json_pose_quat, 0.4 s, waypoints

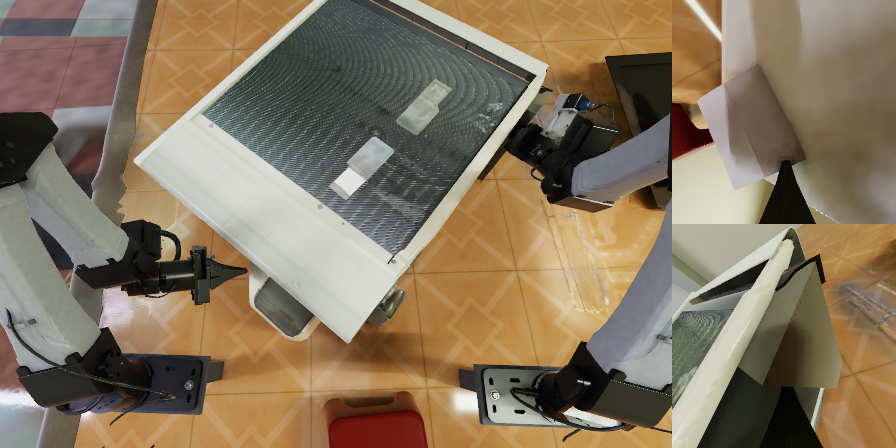R 514 -372 274, 86 13 -49, -15 -86 -49, 0. L 196 203 239, 20 -88 -42, 89 -1 45, 0. Camera 54 0 887, 36 2 -93, 3 -100 -1
{"right": {"position": [0.514, -0.372, 0.274], "rotation": [0.183, -0.842, 0.189, -0.471], "gripper": 0.000}, "left": {"position": [0.196, 0.203, 0.239], "rotation": [0.492, 0.676, 0.504, -0.216], "gripper": 0.000}}

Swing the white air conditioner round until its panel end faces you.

{"right": {"position": [0.518, -0.372, 0.268], "rotation": [0.233, -0.834, 0.236, -0.442]}, "left": {"position": [0.200, 0.203, 0.231], "rotation": [0.483, 0.687, 0.503, -0.206]}}
